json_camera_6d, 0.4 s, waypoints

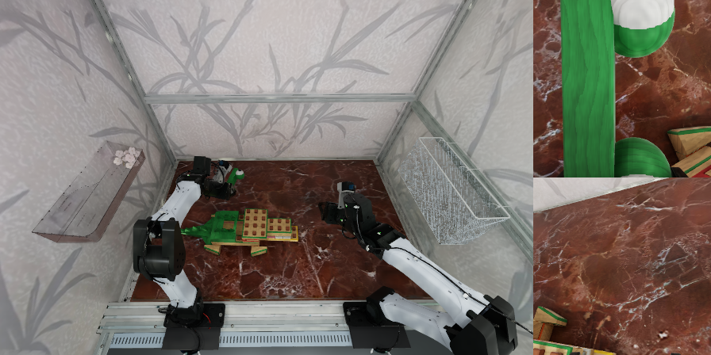R 221 104 793, -29 -25 93, 93 15 33, 50. L -158 57 909, 42 16 89, 88 17 -45, 52. Camera 886, -1 -64 -77
{"right": {"position": [0.221, 0.104, 0.793], "rotation": [0.215, -0.958, -0.190, 0.934, 0.145, 0.326], "gripper": 0.050}, "left": {"position": [-0.158, 0.057, 0.909], "rotation": [0.226, -0.972, 0.069, 0.879, 0.172, -0.445], "gripper": 0.052}}

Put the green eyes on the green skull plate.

{"right": {"position": [0.121, 0.065, 0.782], "rotation": [0.475, -0.830, -0.290, 0.679, 0.137, 0.721], "gripper": 0.050}, "left": {"position": [-0.060, 0.045, 0.869], "rotation": [0.278, -0.895, -0.348, 0.724, 0.434, -0.537], "gripper": 0.011}}
